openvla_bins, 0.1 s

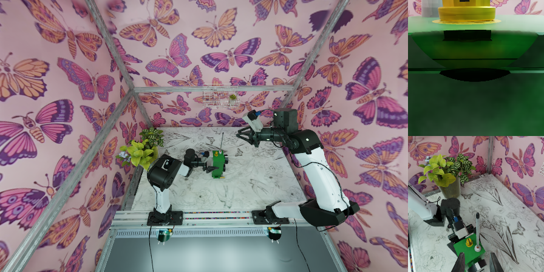R 166 -11 592, -80 -4 60, 47 -66 58, 25. L 81 170 831, 100 2 6, 3 77 -64, 81. Camera 889, 0 -65 -76

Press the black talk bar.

128 128 128 128 128 128 71 128 128 128 128 128 128 203
